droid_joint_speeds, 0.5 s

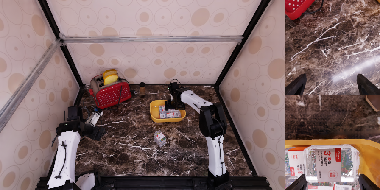R joints 19 128 103 -50 6 16, 468 -161 52, 27 -2 -96, 3 -100 3, 83. L joints 13 62 53 -58 18 34, 243 306 173, 44 -22 -87, -43 -90 1, 87. Camera -123 64 895, 65 -1 -76, 0 -100 0

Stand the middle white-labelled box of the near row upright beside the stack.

[0.09, -0.04, 0.05, -0.31, 0.11, 0.17, 0.13, 0.00, 0.00, 0.00, 0.00, 0.00, 0.00, 0.07]
